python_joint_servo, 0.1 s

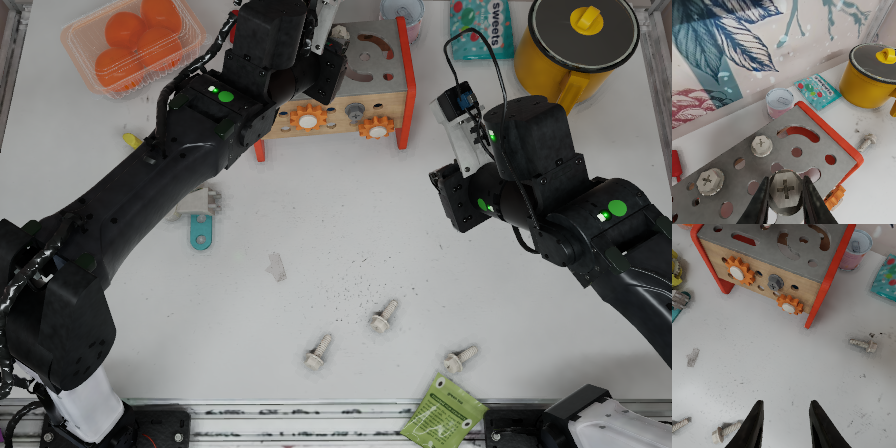R joints 30 73 68 -45 -1 0, 303 -133 228, 54 34 -77, 51 -86 -2, 32. L joints -31 108 91 -13 2 1, 482 6 240, 72 -47 -52, -55 -84 0, 22. Camera 12 10 876, 33 -1 -94, 0 -100 1
right.servo_j([0.517, 1.267, 1.181, -0.785, -0.013, -0.006])
right.gripper.move(0.032)
left.servo_j([-0.543, 1.888, 1.588, -0.225, 0.028, 0.014])
left.gripper.move(0.022)

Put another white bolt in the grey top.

left.servo_j([-0.559, 1.954, 1.687, -0.243, 0.016, 0.009])
left.gripper.move(0.000)
